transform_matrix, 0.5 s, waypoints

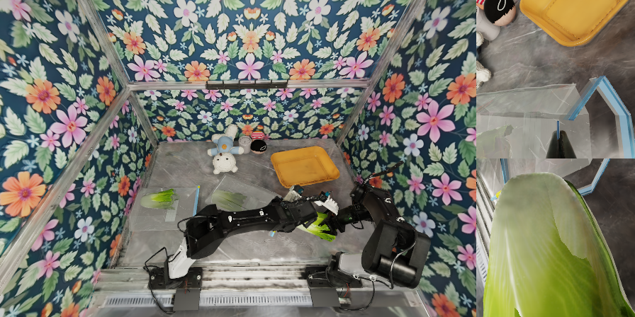R 165 -265 122, 0 68 -73, 72 -51 -47, 72. L 254 -110 143, 75 -4 -66, -43 -78 -45, 1. Camera -124 52 890, 64 1 -77, 0 -100 -1
right matrix: 0.697 0.717 0.000 0.165 0.525 -0.510 0.682 -0.265 0.489 -0.475 -0.732 0.122; gripper: 0.072
left matrix: 0.501 -0.434 0.749 0.254 -0.622 -0.782 -0.037 -0.110 0.602 -0.447 -0.662 0.143; gripper: 0.001

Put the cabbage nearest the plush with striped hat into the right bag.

right matrix: 0.836 0.500 -0.227 0.196 0.538 -0.664 0.519 -0.206 0.108 -0.556 -0.824 0.130; gripper: 0.067
left matrix: 0.546 -0.466 0.696 0.253 -0.539 -0.831 -0.134 -0.110 0.641 -0.303 -0.705 0.143; gripper: 0.000
